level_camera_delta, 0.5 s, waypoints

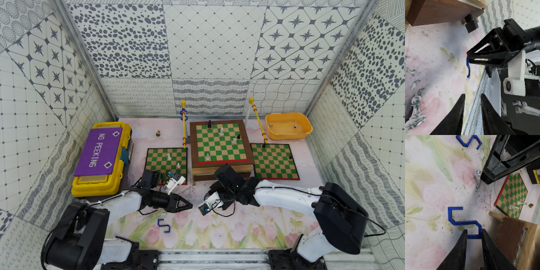R 37 800 318, -54 82 19, -50 -49 71, 23. L -51 784 277, 91 40 -5, 34 -83 -43, 25. Camera 879, 1 78 63, 100 -1 0

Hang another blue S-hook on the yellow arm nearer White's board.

R484478503504498508477 L500500500500500500501
